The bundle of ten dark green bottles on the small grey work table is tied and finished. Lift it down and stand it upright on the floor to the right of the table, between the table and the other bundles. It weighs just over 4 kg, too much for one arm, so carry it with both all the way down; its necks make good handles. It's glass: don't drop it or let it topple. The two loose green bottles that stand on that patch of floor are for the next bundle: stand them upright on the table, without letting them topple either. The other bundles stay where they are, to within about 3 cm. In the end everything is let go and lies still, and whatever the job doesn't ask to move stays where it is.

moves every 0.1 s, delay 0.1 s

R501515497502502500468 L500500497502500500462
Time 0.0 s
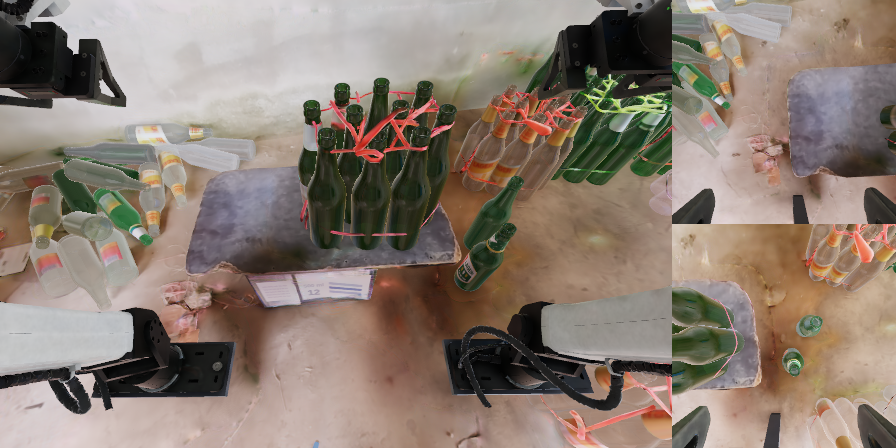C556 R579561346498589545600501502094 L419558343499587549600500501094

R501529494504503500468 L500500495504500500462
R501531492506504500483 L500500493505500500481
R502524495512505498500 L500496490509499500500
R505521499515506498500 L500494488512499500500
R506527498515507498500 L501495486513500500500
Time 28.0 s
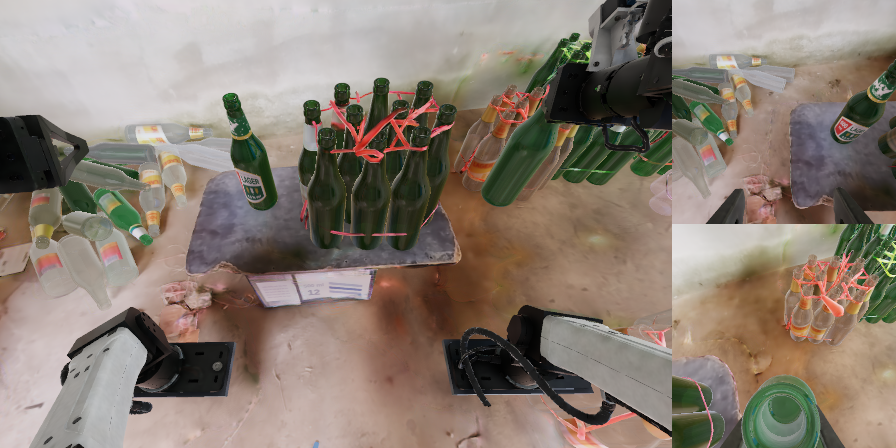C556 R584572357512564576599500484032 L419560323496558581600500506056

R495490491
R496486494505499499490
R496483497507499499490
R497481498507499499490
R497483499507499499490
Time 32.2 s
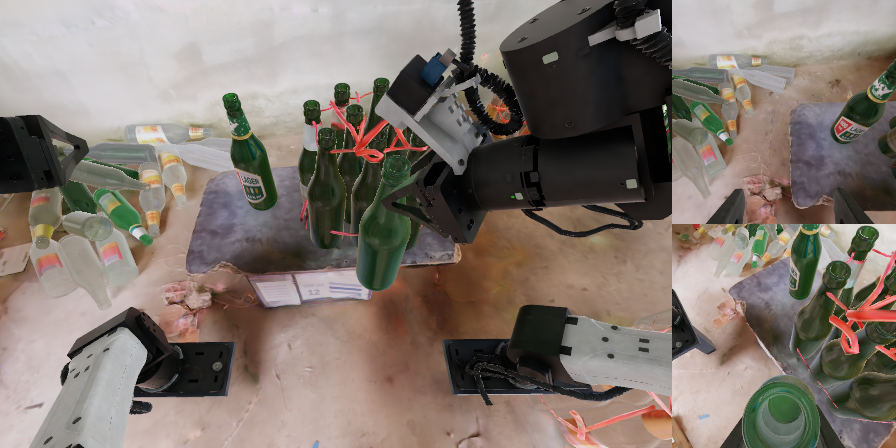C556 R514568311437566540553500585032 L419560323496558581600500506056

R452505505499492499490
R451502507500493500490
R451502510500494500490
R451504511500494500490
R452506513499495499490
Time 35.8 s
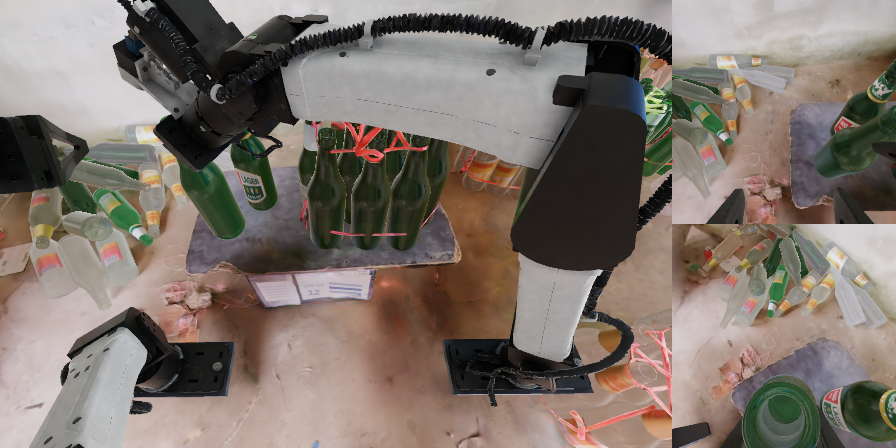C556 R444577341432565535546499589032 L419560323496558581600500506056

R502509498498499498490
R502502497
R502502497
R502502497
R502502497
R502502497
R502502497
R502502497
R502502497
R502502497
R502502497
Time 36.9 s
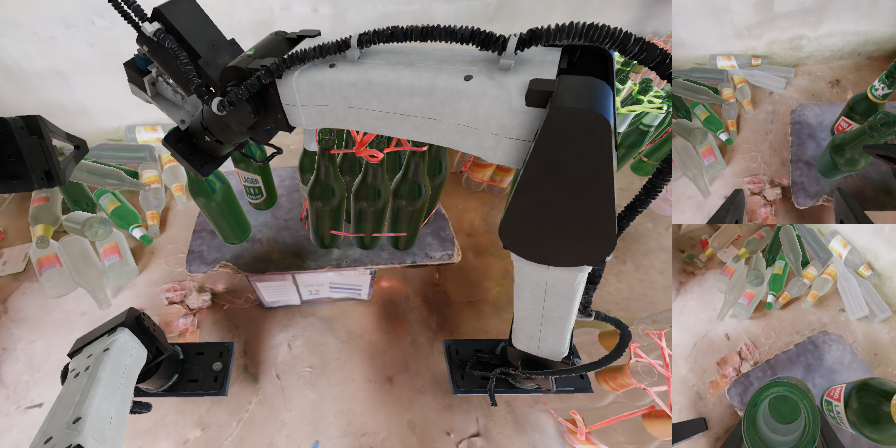C556 R443581341433566534545499589032 L419560323496558581600500506056

R502502497
R502502497
R502502497
R502502497
R502502498
R502501498
R502501498499500498530
R502502498499500498530
R503501499499500498526
R503500502
R502499503
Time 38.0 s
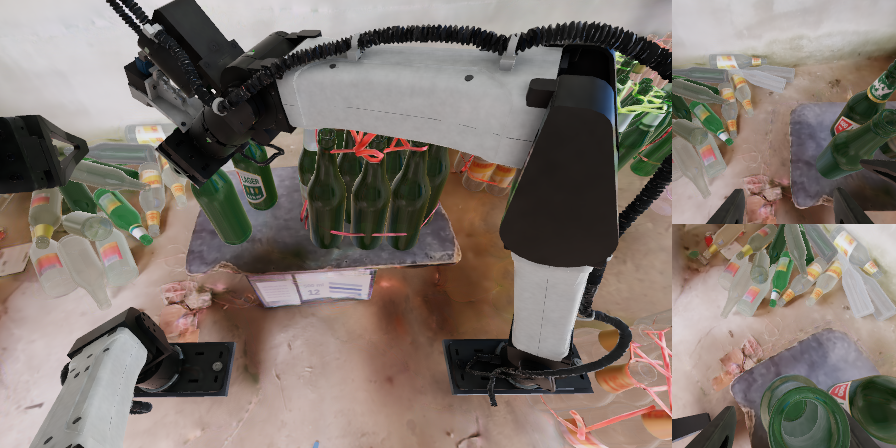C556 R444582340433568532544501590061 L419560323496558581600500506056

R501497503
R500496504
R507487500
R513477496
R520466492
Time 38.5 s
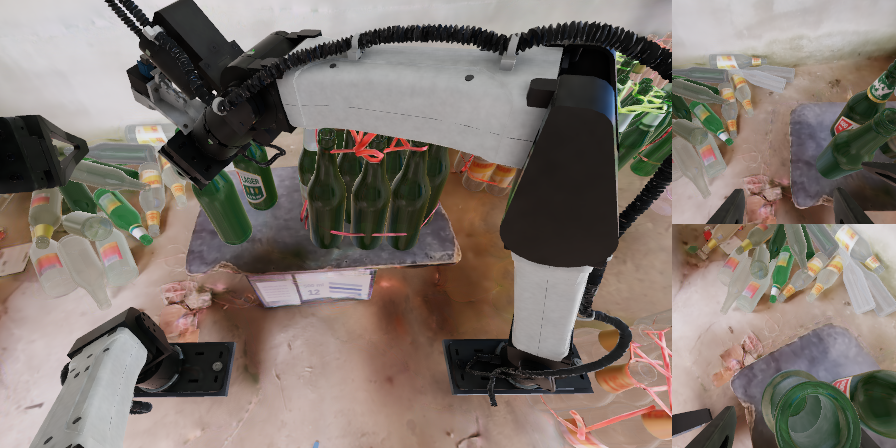C556 R445582340435569531544501590061 L419560323496558581600500506056

R524456490502501502500
R526454489502501502500
R519467492
R518470497501502499500
R517471501500504497500
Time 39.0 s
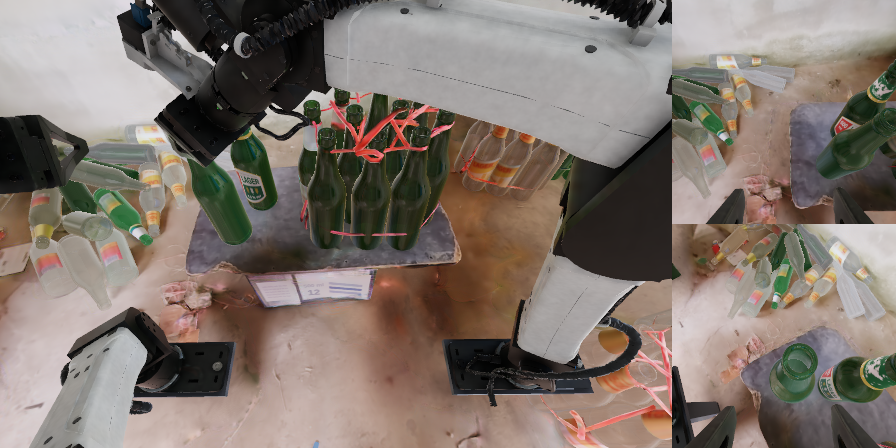C556 R453566336432566532544501590061 L419560323496558581600500506056

R514479503499504497500
R524488510499507496500
R536504516497510493500
R546505520496513492500
R551500520497515494500 L511499500501504500500
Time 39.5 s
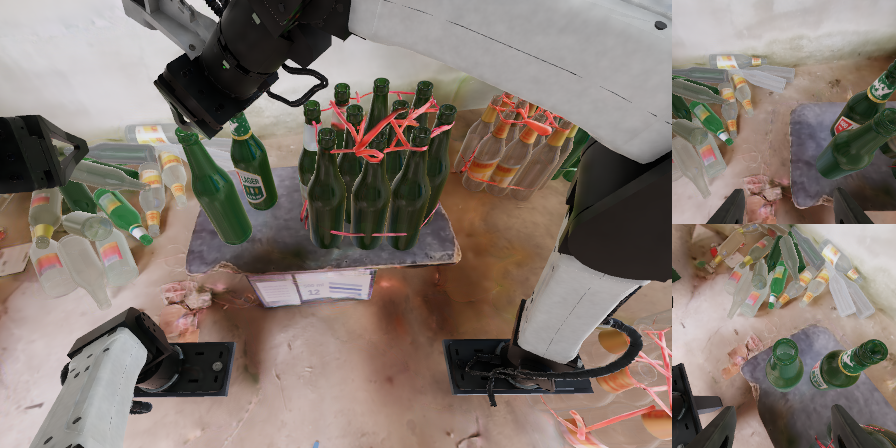C556 R459557337434567534547501588061 L419560323496558581600500506056

R552501518497515494500 L522499499501507500500
R551506517497515494500 L531498499502510500500
R550511519496515493491 L534499499502510500500
R549515519495515492491 L532500501501509500500
R549514519495515493494 L532501503501507500500
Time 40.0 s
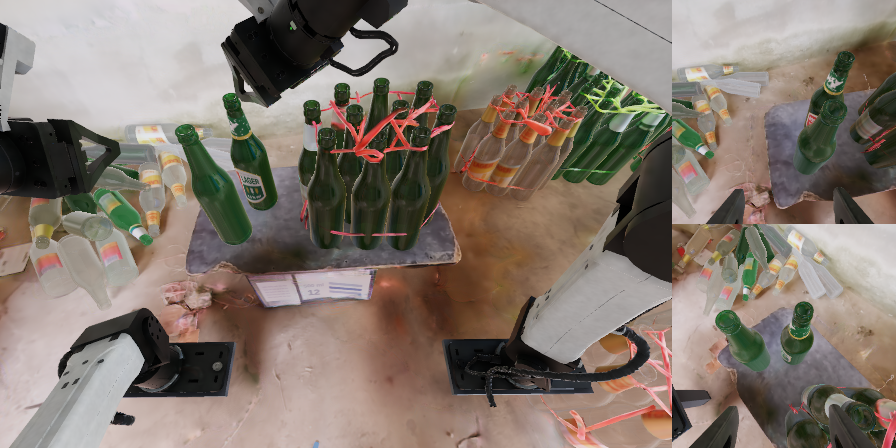C556 R478554344442570542560501580055 L432559322512557581599500486056

R549514518495515493500 L529500507502505499500
R550514517495515493500 L527499509504503499500
R550513516495515494500 L525498512505501499500
R550514516495514494500 L529497514505502499500
R550515516495514494500 L532498517504503498500
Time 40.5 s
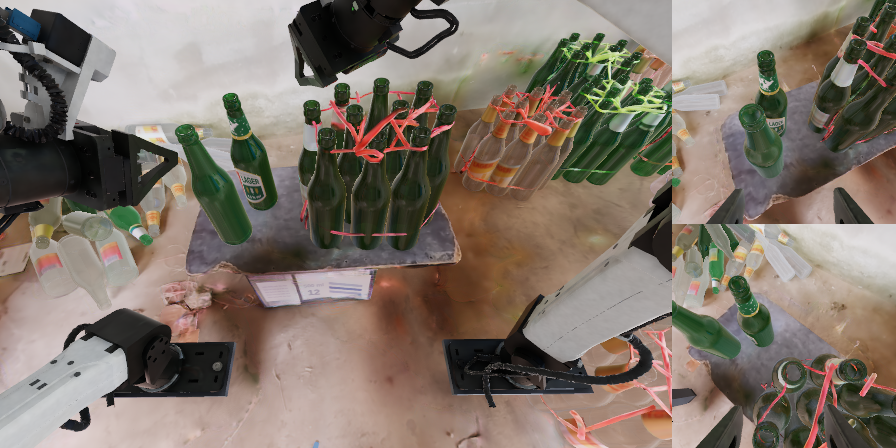C556 R495554351453574548572501569052 L450560321532557576592500462056

R548515515495514494500 L534500520504504498500
R547516514494513494500 L537501521504506498500
R547516514494512494500 L540500519505508498500
R548517514493512494500 L543498518505510497500
R545517512493511495500 L543499518505510497500
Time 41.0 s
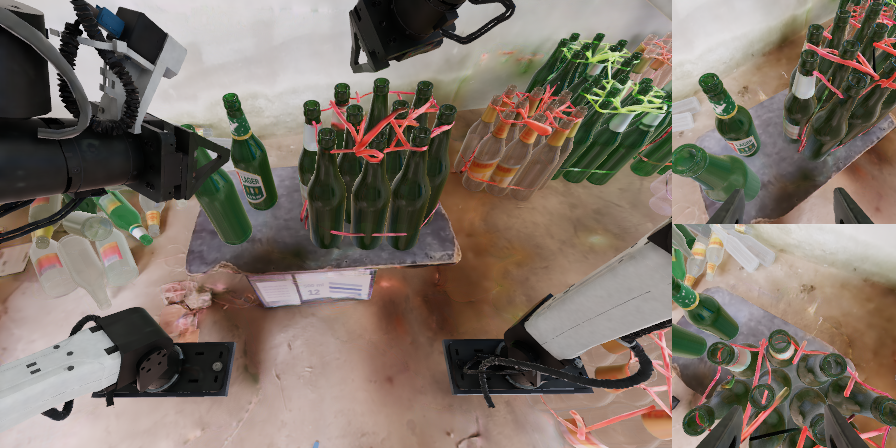C556 R514555359465578552584501554052 L464561324543556571586499449056

R539517509494509495500 L540499517505510497500
R533515506494506496500 L537499514505511497500
R526514504495505496500 L533498510505511497500
R522514502495503497500 L529497507504510497500
R513512500496501498500 L522497504503508497500
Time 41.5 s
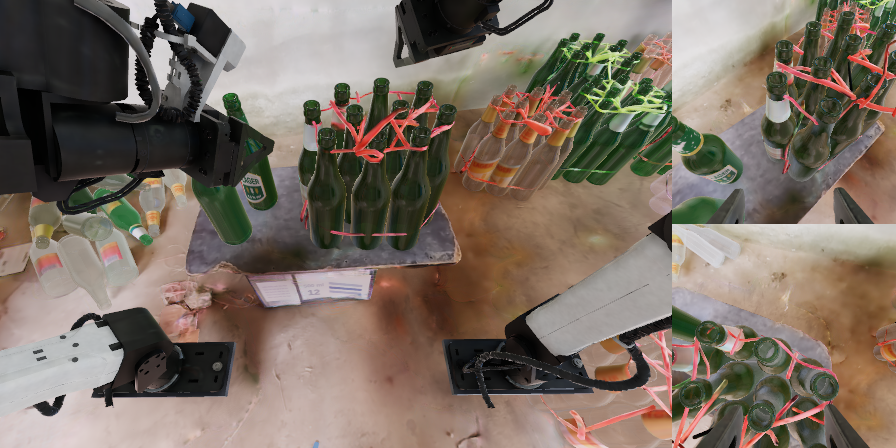C556 R528557364475581554591500542052 L476563330550555567580500441056

R511512500496501498500 L519498504503507498500
R510512500495501498500 L518498503503507498500
R511512500495501498500 L518500504503506498500
R511512501495501498500 L518500503502506498500
R510511501496500499500 L517500503502506498500
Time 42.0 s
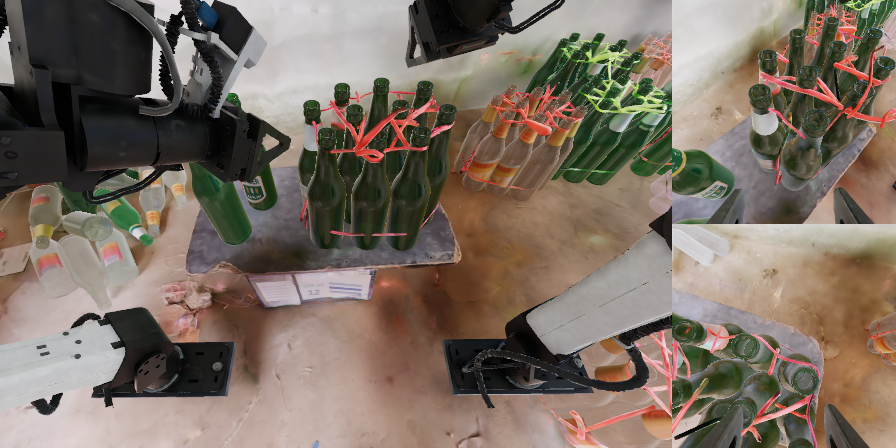C556 R533558365478582553592500539052 L481563332554553565577499436056

R509511502496500499500 L517501503502506499500
R507511502496500499500 L516501502503506499500
R504511500496500499500 L513500501503505499500
R501511500496499499500 L510499501502504499500
R500511500496499499500 L509500501502503499500
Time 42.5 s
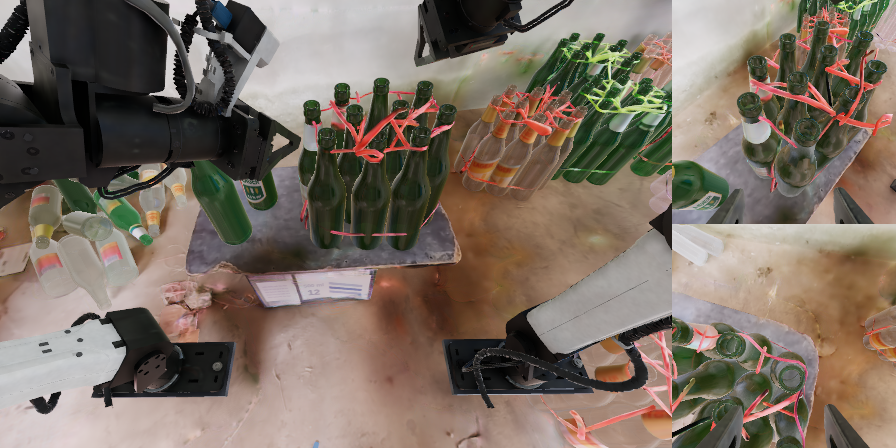C556 R535558366479582553593500537052 L484563332557553563575499434056

R500511500496499499500 L508500501502503499500
R501510500497499499500 L508500501502503499500
R500510500497499499500 L507501501
R500510500497499499500 L505501500
R500508501 L502501500
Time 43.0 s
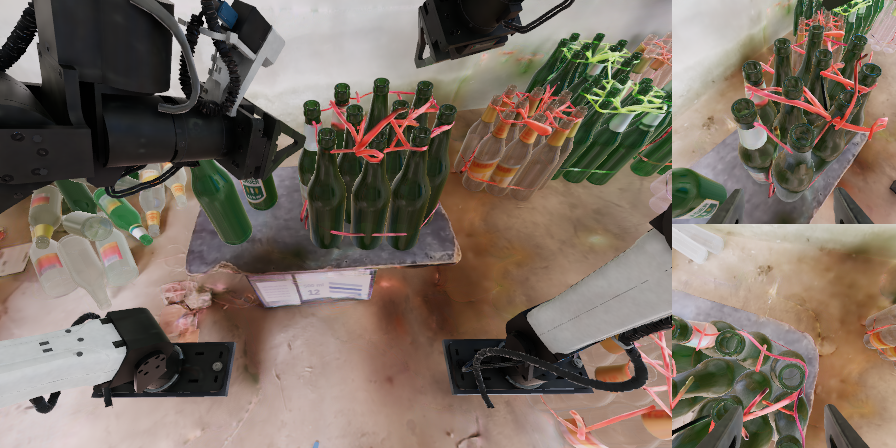C556 R536559366479583552593500537052 L485563333558551563573500432056

R500507501
R500505501
R500505501
R499503502
R499503502
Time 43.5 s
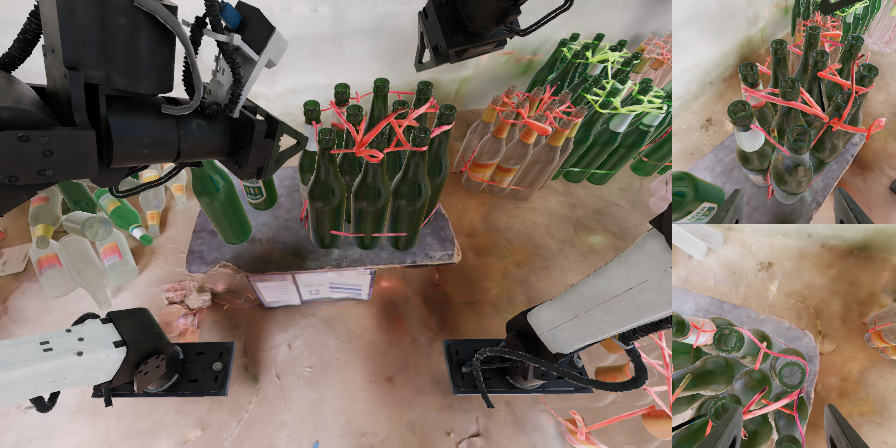C556 R536560366479583551592500538052 L486563333559551562573500431056

R500502501
hold
hold
hold
R500504502 L504505503
R499510504 L508510505
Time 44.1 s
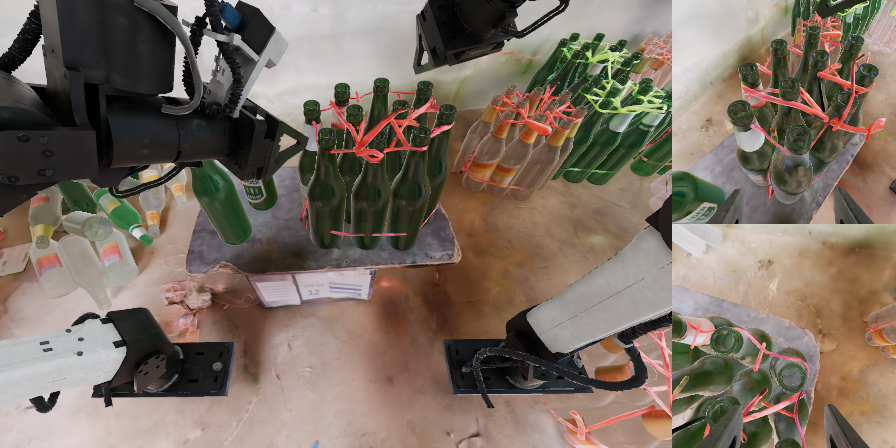C556 R536561366479584550592500538052 L486563333559551562573500431056

R499520508501499500500 L517519511500501500500
R497521513503498501500 L523524515
R497513514505498502500 L521518514
R496505516508498503494 L519512512501501498492
R495502516509498503494 L517505511502501497492
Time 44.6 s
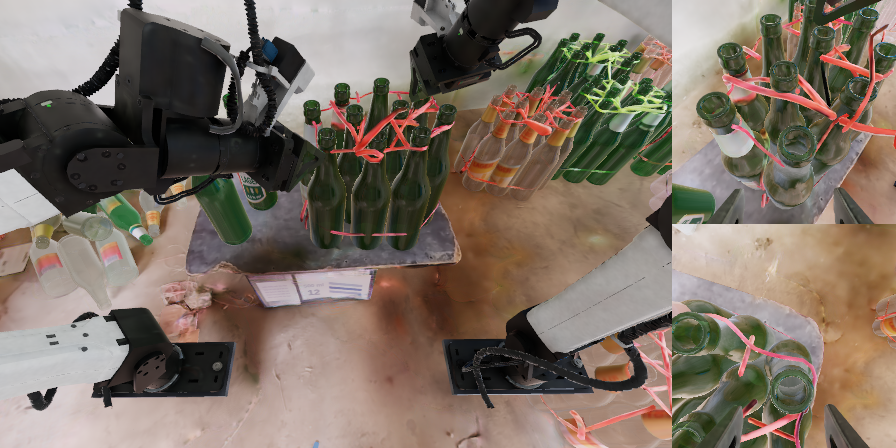C556 R536573367481588544592500539051 L491573336559554560572500430054

R495503514508499503500 L517507511502501497500
R496499513508499502500 L516509509
R496495512508499502500 L514508507
R497492510507499502500 L510502504
R498493509506499502500 L509502504
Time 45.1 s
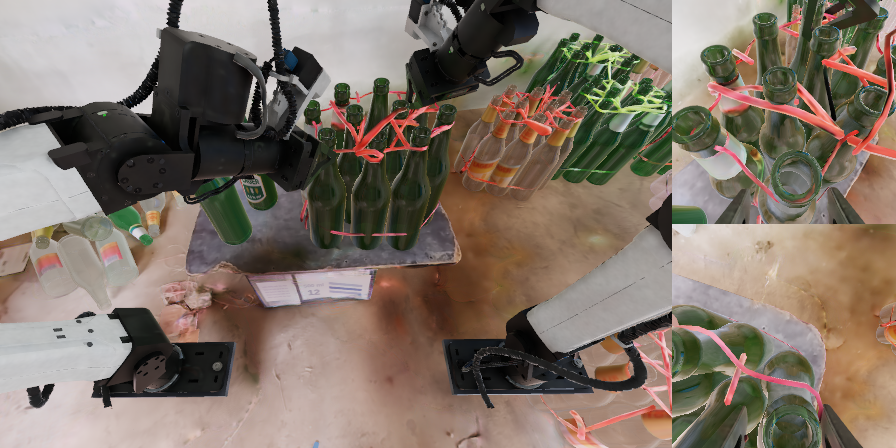C556 R535578369480587546592500540047 L495577340560553560571500430049

R498494508506499502500 L509503503
R498497508505499502500 L510506504
R497498507505500502500 L510508504
R497497508505500502500 L508507504
R498495507505500502500 L506505503
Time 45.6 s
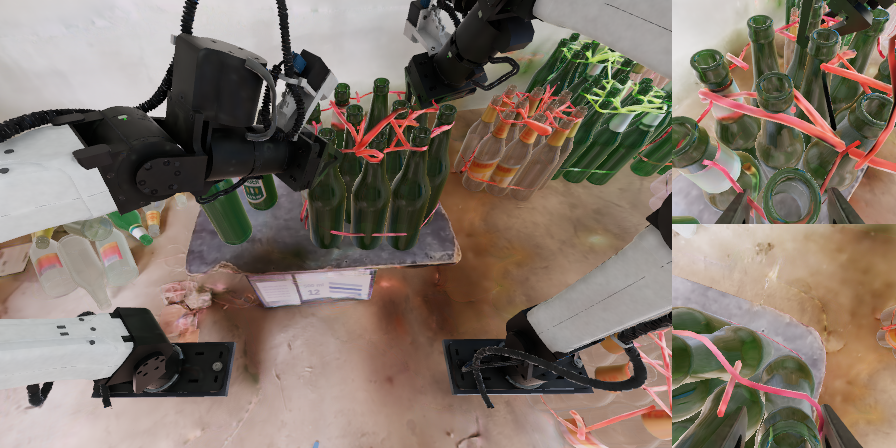C556 R535580370479586546591500541047 L498578341561552560571500429049

R498492507505500502500 L505502502
R498492506505500502500 L504501501
R498492506505500502500 L504501501
R498492505505500502500 L503502501
R498491505505500501500 L503502501
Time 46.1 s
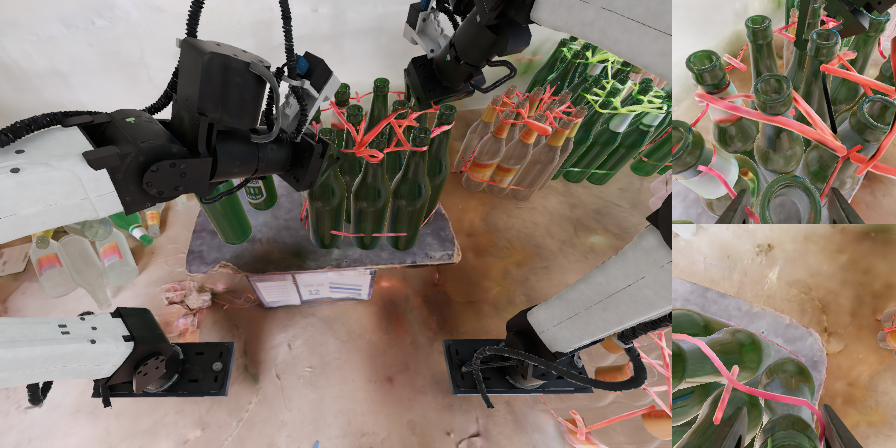C556 R535581371479586547591500541047 L498579342561551560570500429049

R499491504504500501500 L502502500
R499492503503500501500
R499493501
R500494501
R500494500
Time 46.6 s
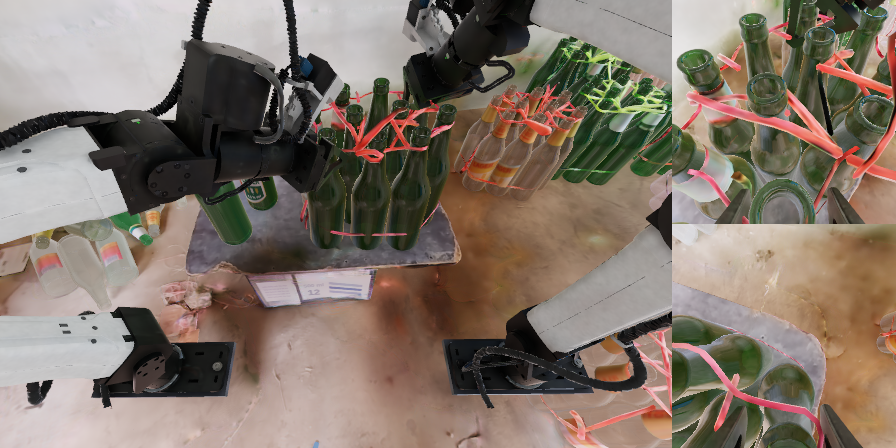C556 R534580372478585548591500541047 L499579341561552560570500429049

R500494500
R500494500
R500495500
R500495500
R500496500
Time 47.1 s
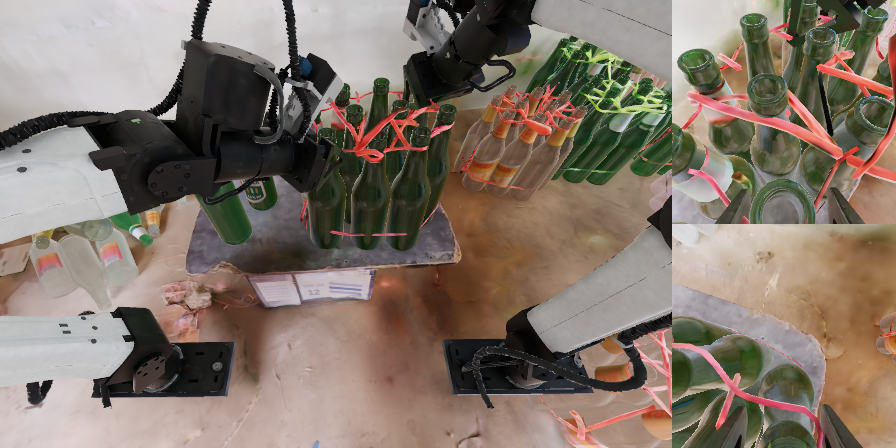C556 R534580372478584549591500541047 L499579341561552560570499429049

R500497500
R500498500
hold
hold
hold
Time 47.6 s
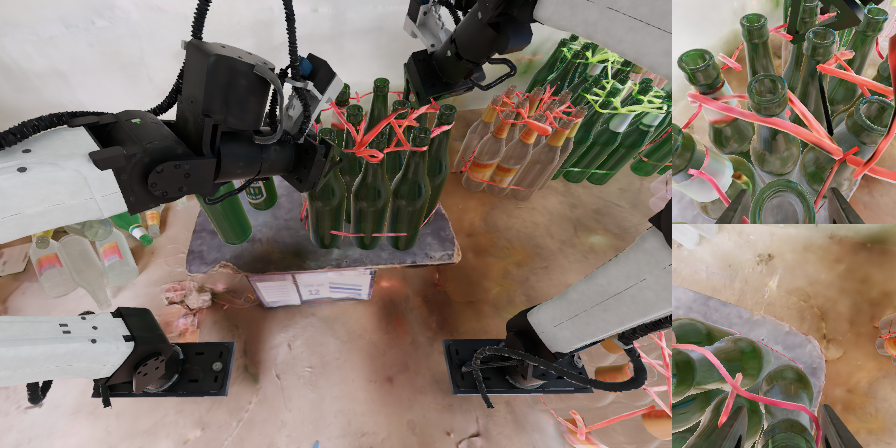C556 R534579372478584550591500541047 L499579341561552560570499429049

hold
hold
R500500499500500500460 L500500501500500500460
R500500499500500500460 L500500500500500500460
R498500499500499501470 L502500498499502499469
R498500499500499501469 L502500498499502499468
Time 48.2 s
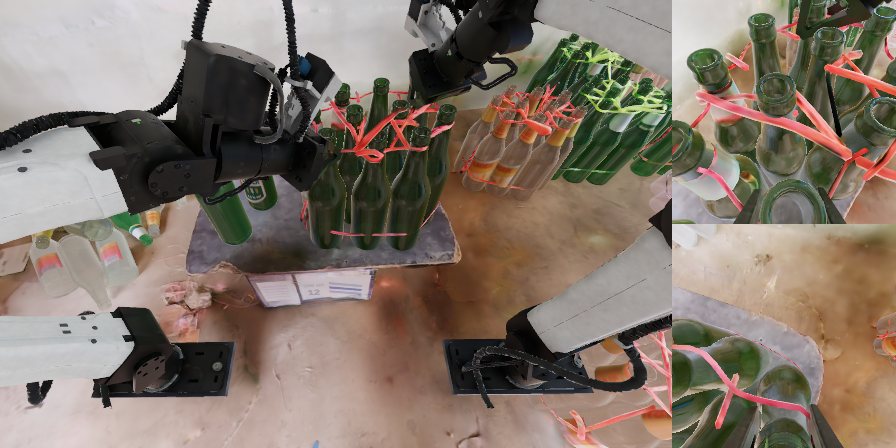C556 R535579372478584550591499541031 L499579342560552562572500430033

R498500499500499501469 L502500498499502499468
R497492501 L504489500501502498490
R497484504502499501490 L506478501503502496490
R496476506503499502490 L507468503505502494490
R495469508504499503490 L509458504507502492490
R495464509506499503490 L510451505508502491490
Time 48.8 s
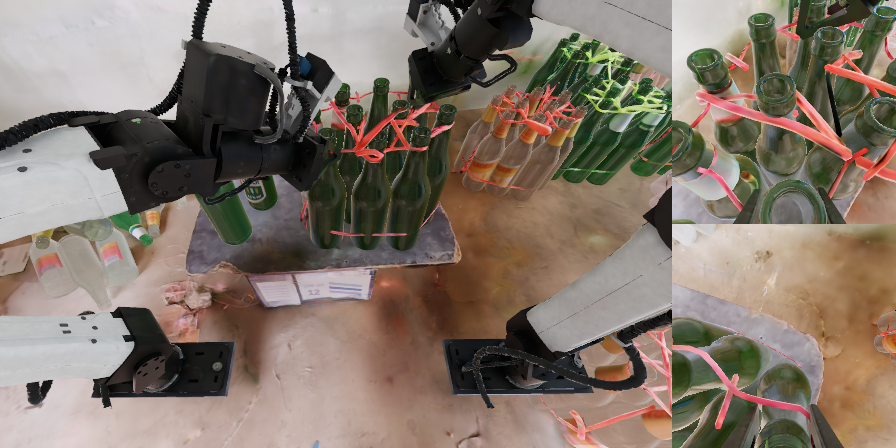C556 R535579372479585548591500541031 L499579342559552561572500430033

R494460510509499504490 L511445506509502489490
R494457511511499505490 L511442507510502488490
R494455512513499505490 L512440507511502487490
R494455512514499505490 L512439507512502486490
R494454512514499506490 L512438507512502485490
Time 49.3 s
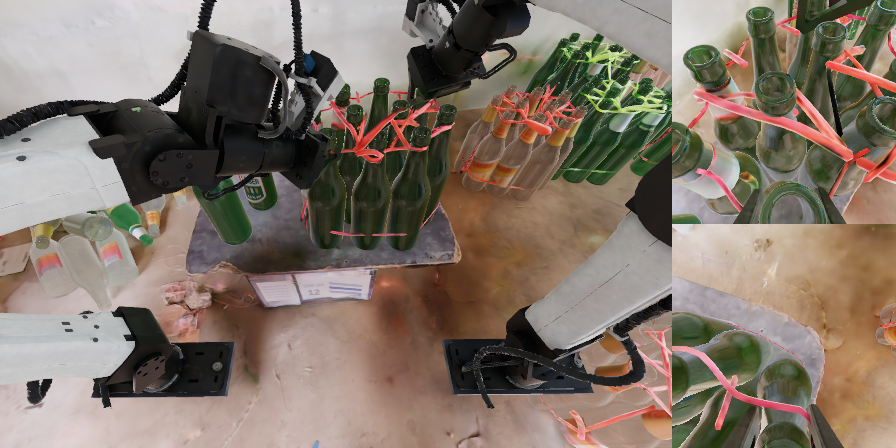C556 R535579372481588543591500540031 L499579342558555560571501430033

R493454512515499506490 L512438507513502485490
R493453513515499506490 L512437508513502485490
R493453513516499506490 L512436508513502484490
R493453513516499506490 L512436508513501484490
R493452514516499506490 L512435508513501484490
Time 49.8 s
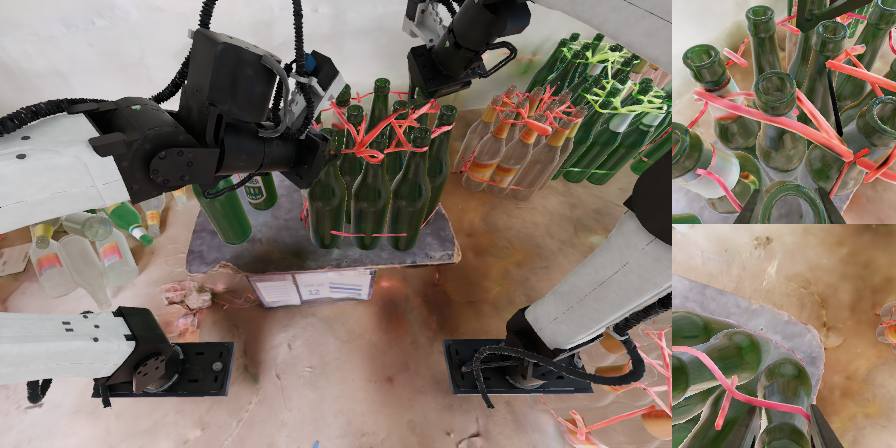C556 R535579372481589542592500540031 L499579342558555560571501430033

R493452514516499506490 L512435508513501484490
R492452514516499506490 L512434509513501484490
R491452516517499506490 L512433509514500483490
R491453519518498506490 L512433511514500482490
R491453521519498506490 L512432512514499482490
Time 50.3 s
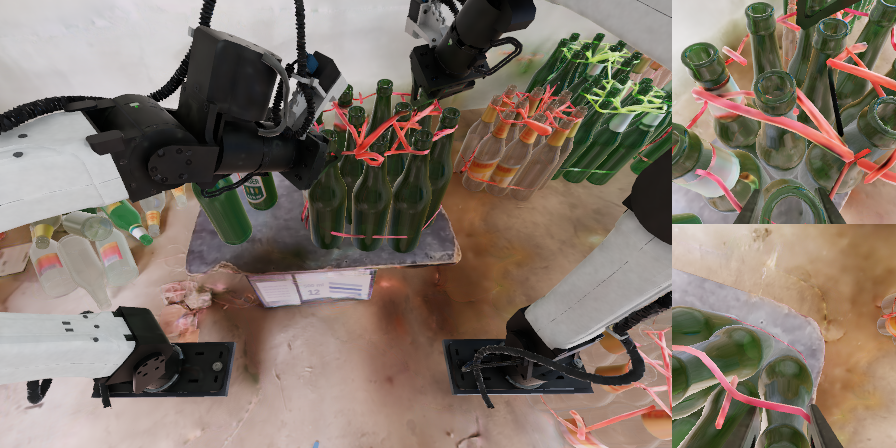C556 R536579370482590540592501539031 L499579341559556558570502428033

R491452522520498507490 L512432512514499482490
R490452522520498507490 L511431512514499482490
R490451522520498507490 L512431512514499481490
R489451522521498507490 L512430513514499481490
R489451523521498507490 L512430513514498481490
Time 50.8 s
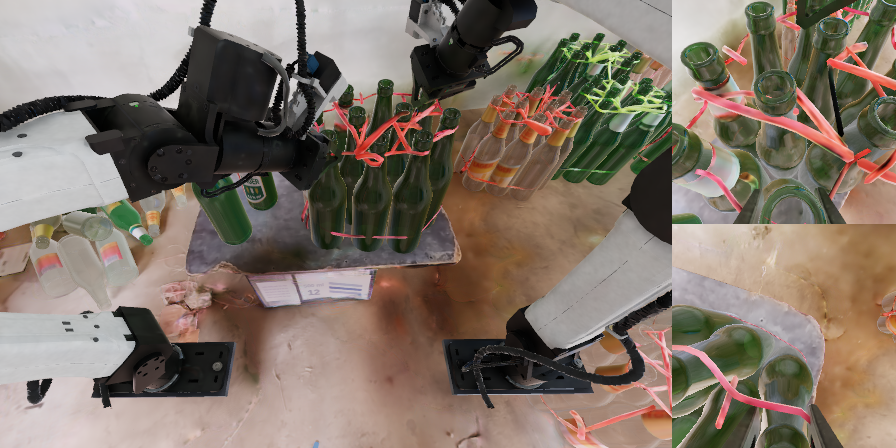C556 R536579370482590539592501539031 L499579341559557558569502428033

R489451523521498507490 L512430513514498481490
R490451523521498507490 L512430513514498481490
R489451523521498507490 L512430513514498481490
R489451523521498507490 L512430513514498481490
R489450524521498507490 L512430513515498481490
R490451524521498507490 L512430513516498480490
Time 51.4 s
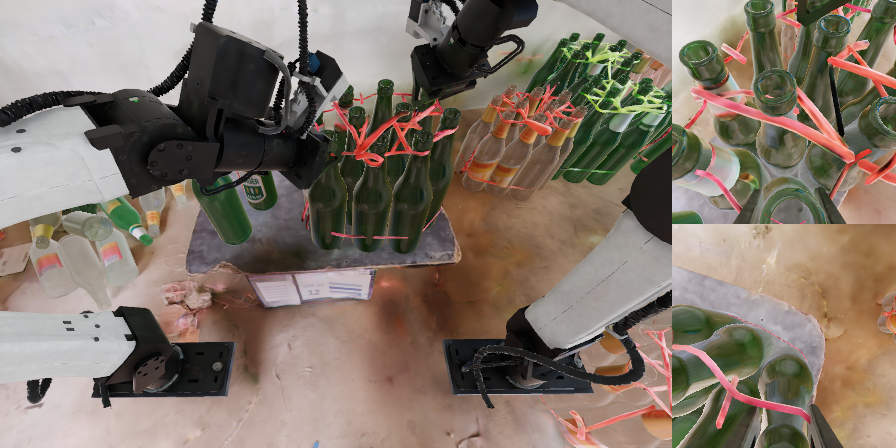C556 R536578370482591539592501539031 L499579341558558557569501428033

R490451525521499507490 L512430514517499480490
R489454526521499507490 L512433515518499481490
R489457526521500508490 L511434515519499482490
R490459526520500508490 L512434514519500482490
R490461526520500508490 L511435515519500482490
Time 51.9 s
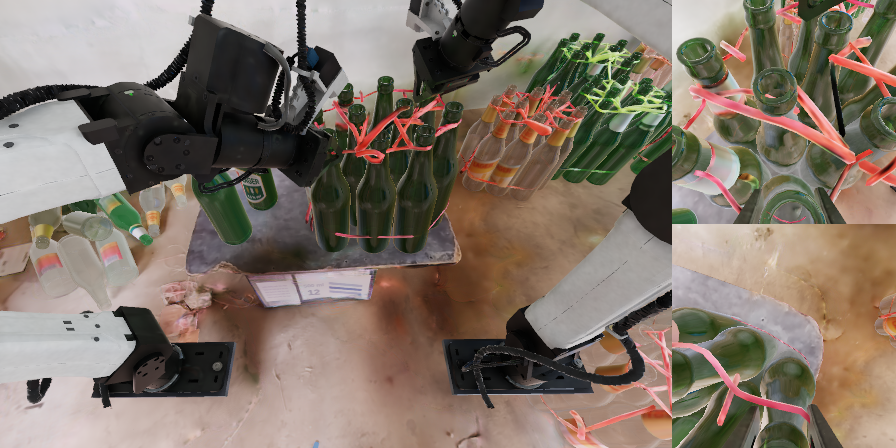C556 R536576369482590539591501541031 L499578340559559556570498428033

R490461525520500507490 L512436514519500483490
R490464525519500507490 L512438513519500483490
R491468524517501507490 L512442513518500483490
R493472522516502507490 L512445512517501483490
R493475521515502506490 L513448511516501483490
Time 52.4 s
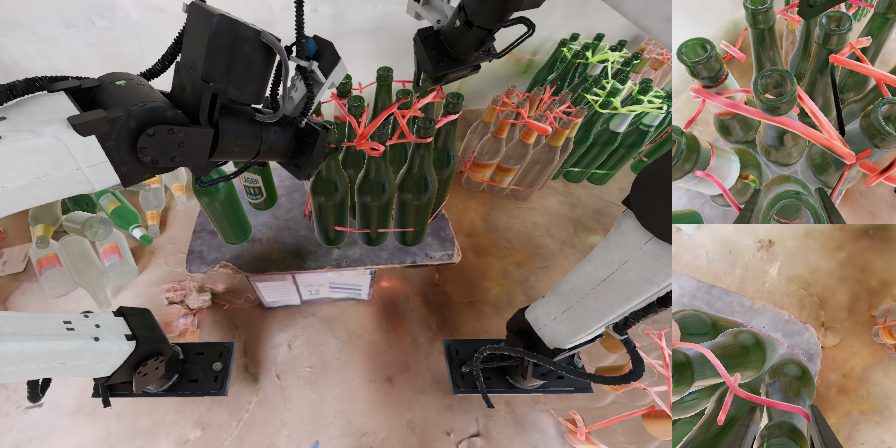C556 R536572371480588543591500542031 L499575341558557558571500429033

R493477520514502506490 L514450510516501483490
R494479520513502505490 L514451509515501483490
R494482520512502505490 L514454510515501484490
R495485521512502504490 L514457512514501485490
R495487522511502503490 L515460513513501485490
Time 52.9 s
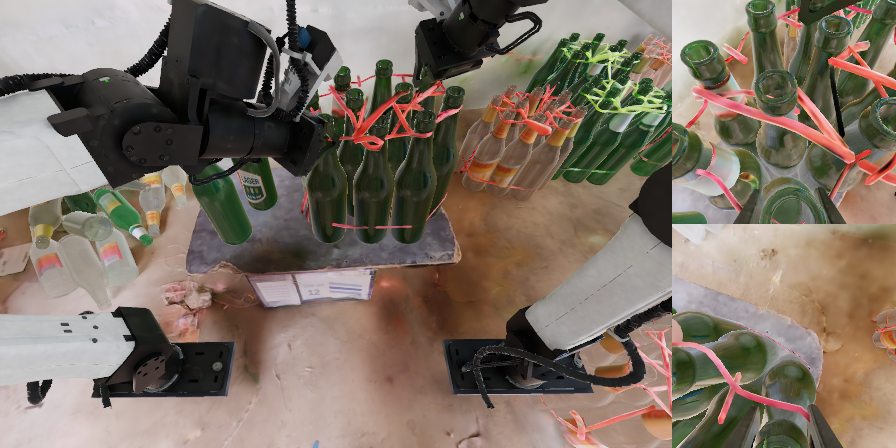C556 R535570370478586545591501542031 L498572341559555559571500429033

R496488523511502503490 L516462513513501485490
R496488523511502503490 L517462512513501485490
R495488523511501503490 L517462512513501485490
R500488522511502503490 L521462513513502485490
R506488520511503503490 L525461513513502485490
R517488518511504502490 L535461512513504485490
R528488515511506502490 L545460512513505485490
R540490512511507502490 L555462512512507485490
R547493511510508500490 L562467511511508485490
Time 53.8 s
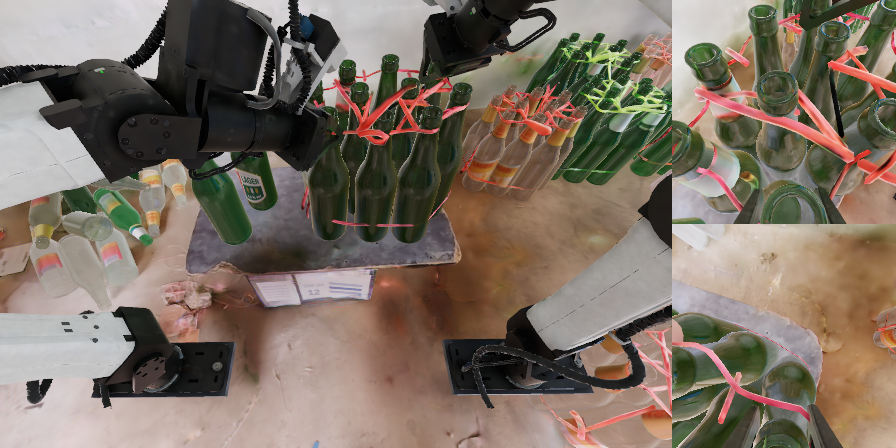C556 R539567369476585547592504539031 L501569341561553559569501428033

R548497512509507499490 L564471511510508485490
R548499514509507498490 L563473511510507485490
R546500514509506498490 L561474511510506485490
R545501514508505499490 L560474510510506484490
R545501514508505499490 L560473510510506484490
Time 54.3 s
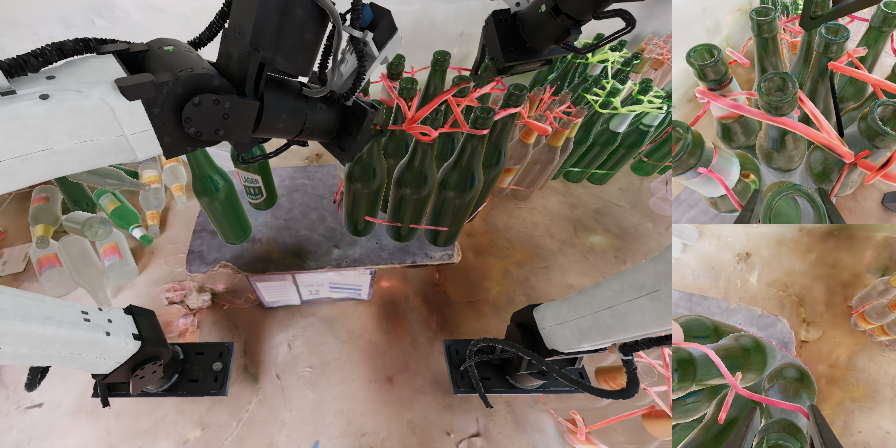C556 R557565365482584550596503529031 L516568341567553552561501421033

R545501514508505499490 L560473509510506484490
R546502513508505499490 L560472509510506483490
R546502513508505499490 L559472508510506483490
R546502513507505499490 L559471507510506483490
R546503513507504500490 L559471507510506483490
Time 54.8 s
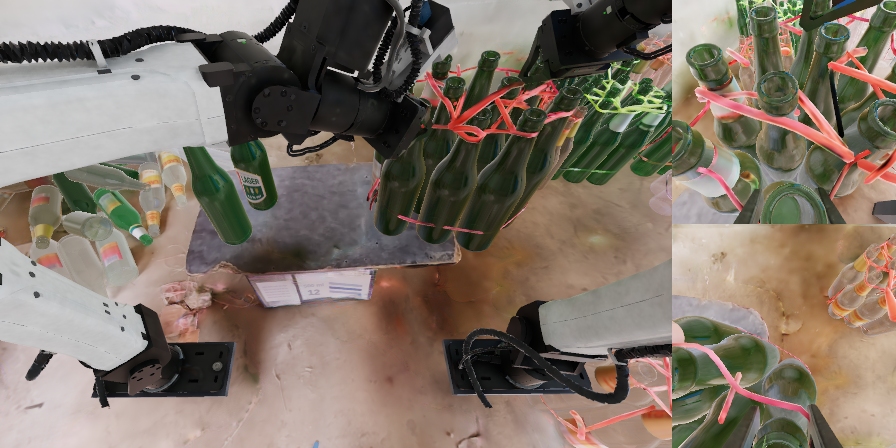C556 R574565362487584553598502521031 L531568341572551546554500416033

R546503512507504500490 L558471507510506482490
R546503512507504500490 L558471506510506482490
R546503511507504500490 L558470505510506482490
R547502511507504500490 L558470505510506482490
R547502511507503500490 L557470505509505481490
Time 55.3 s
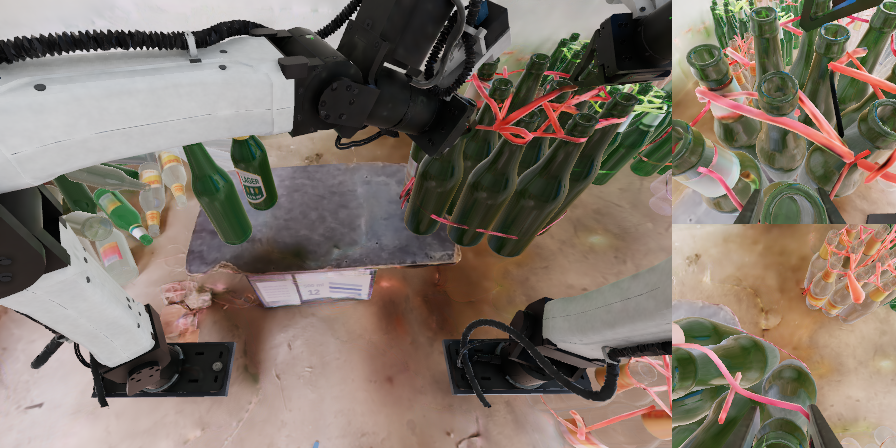C556 R590565358493584554599501511031 L546568342577550540546499411033

R546502511507503501490 L557469504509505481490
R546503512506502501490 L556469505509505481490
R546503513506502502490 L556468505509504480490
R546503515506501502490 L555468506509504480490
R545505516505500504490 L554468506508503481490
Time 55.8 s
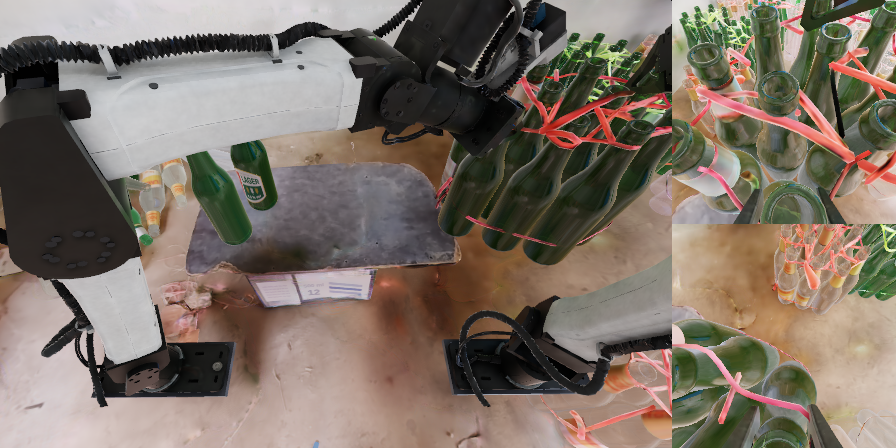C556 R607564353503583556600497500031 L561569341582548532537498407033

R545508517505500505490 L554469506508503481490
R545509516505499505490 L553470505508504481490
R543514514505499505490 L552476502507504482490
R543519512505499505490 L551481501507505483490
R537531513506498506490 L545493500507504484490
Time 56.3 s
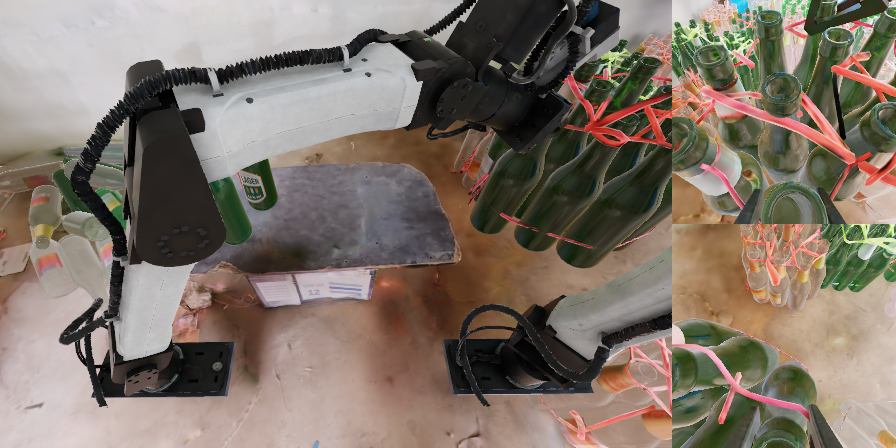C556 R623563350509583555599496490031 L577569342586544526531497405032

R532542515506497506490 L540504501507503484490
R522553520507495506490 L531515502507501485490
R516561523507494506490 L525524504506500487490
R512550524508493505490 L520515504507500486490
R510544522509493503490 L518513503507500485490
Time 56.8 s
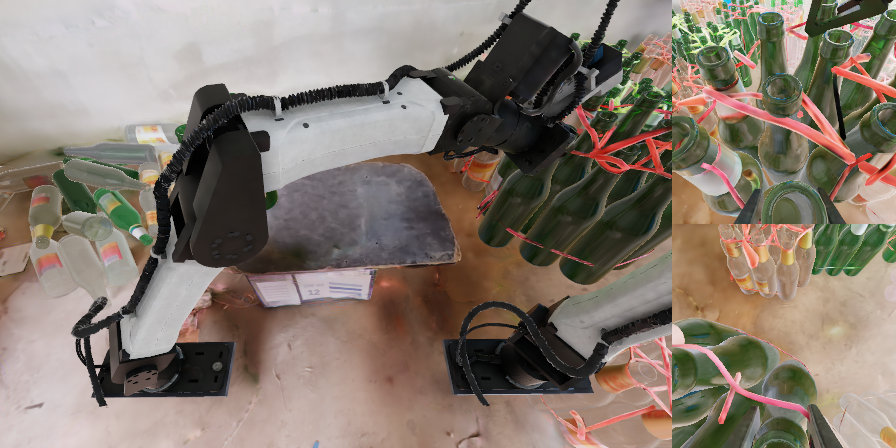C556 R630577347509585552599498486031 L584581342586546522527496404032

R510541522510494501490 L518513503508500484490
R509536522511494500490 L519509503508500483490
R509539521511494500490 L518514502508501484490
R509539519510494499490 L517516501508501484490
R508534519511494499490 L517512500508501484490
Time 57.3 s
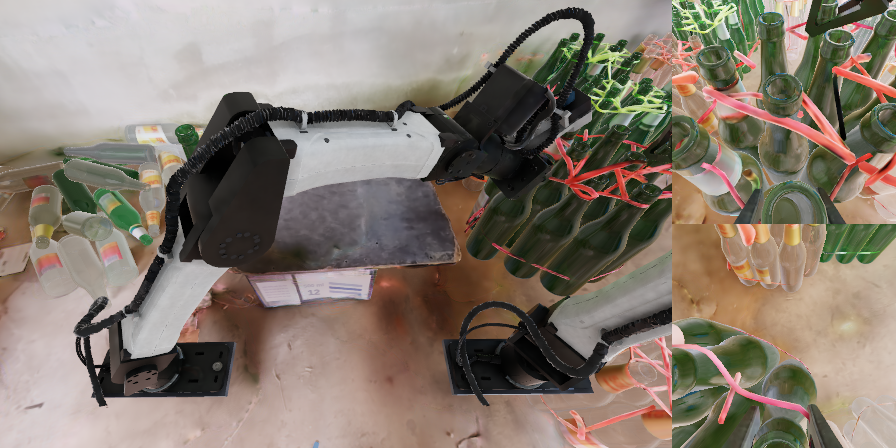C556 R631592348506586551599501487031 L584595342584548523528496404032

R507538518511494499490 L516517500508501485490
R507540518510494500490 L515520500507501486490
R506538518510494500490 L515518499507501486490
R505542518510494500490 L514523499507501486490
R505548518509494501490 L513529498506501487490
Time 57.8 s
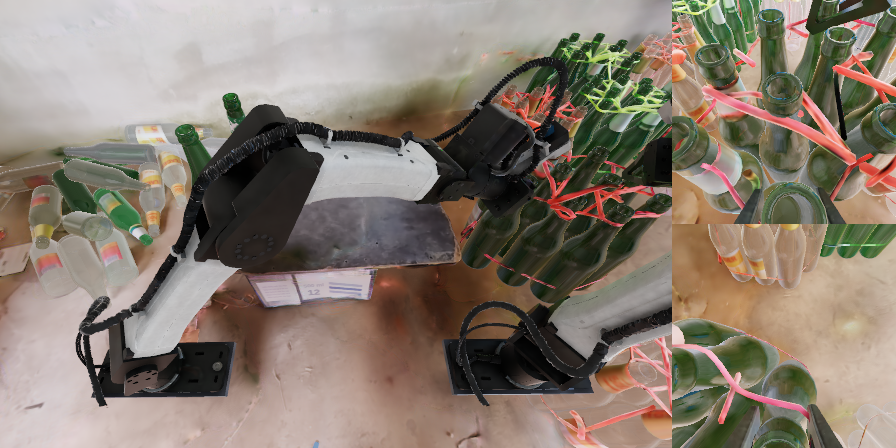C556 R631603348508585553599499486031 L585607343584549523528496404032

R504548517509493502490 L512528498506501488490
R503553516508493503490 L510532497506501489490
R501556516508493503490 L509536496505501489490
R500549515508493502490 L508530496506501489490
R500546514508493502490 L507530495506501490490
